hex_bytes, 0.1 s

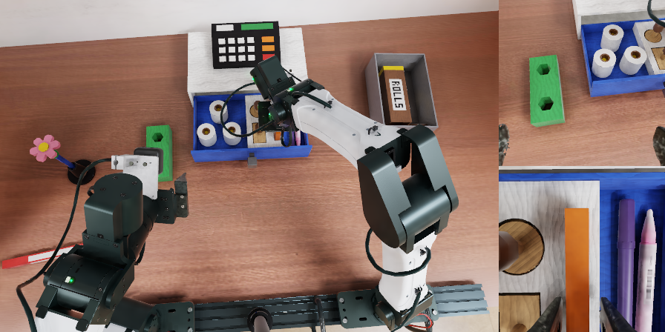R 69 728 371, -2 93 36, 100 0 4, 24. L -166 574 177, 7 64 77, 100 -1 -9, 89. Camera 786, 0 95 32, 100 0 0

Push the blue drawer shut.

8077FC7E380080B803B91800800800800800800106
